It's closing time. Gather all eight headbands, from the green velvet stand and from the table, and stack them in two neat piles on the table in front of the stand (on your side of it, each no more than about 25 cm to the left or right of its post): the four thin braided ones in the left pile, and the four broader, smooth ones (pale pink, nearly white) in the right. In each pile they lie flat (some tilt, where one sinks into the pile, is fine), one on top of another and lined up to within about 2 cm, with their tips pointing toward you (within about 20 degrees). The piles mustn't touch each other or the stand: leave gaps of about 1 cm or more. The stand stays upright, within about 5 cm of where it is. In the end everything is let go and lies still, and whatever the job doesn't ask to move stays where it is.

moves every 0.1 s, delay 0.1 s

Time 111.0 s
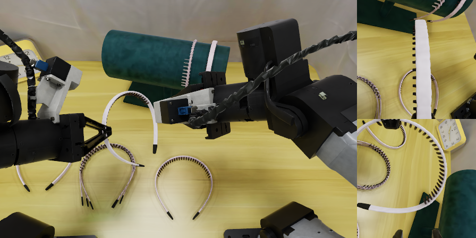C557 R497592317421554531489439579025 L471595306561562549579447469009

R474491519501501503500
R471485523504502505500
R472480523506503506500
R473476521507502507500
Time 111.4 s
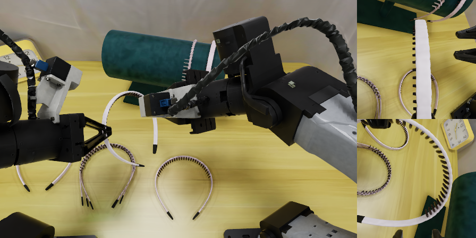C557 R491595320422556528489443582025 L471595306561562549579447469009

R475481519506502506500
R479486516506502505500
R480489513505501504500
R485488511505501504500
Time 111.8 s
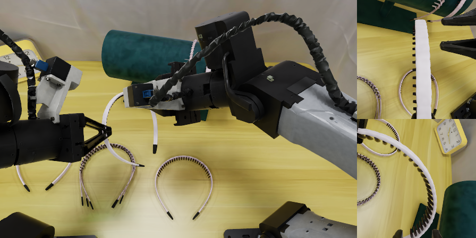C557 R485595324421554530491442581025 L471595306561562549579447469009

R486489510505501504500
R487488509505501504500
R485490508504500504500
R486493508504500503500
